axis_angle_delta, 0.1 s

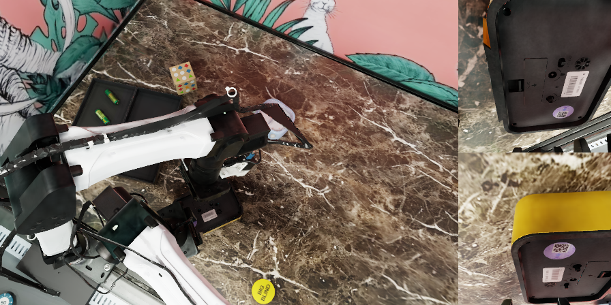R 158 81 81, 32 -22 -92, 63 77 4, 29. L 224 109 101, -33 5 -94, -55 -82 15, 21. Camera 134 -11 753, 29 15 -94, 47 -88 0

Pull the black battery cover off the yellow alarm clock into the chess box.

right position: -0.4 -0.7 -0.3; rotation: -0.93 0.03 0.37 3.9; gripper: 3.0
left position: 1.0 0.2 -0.4; rotation: 0.17 -0.77 -0.61 5.0; gripper: 2.1
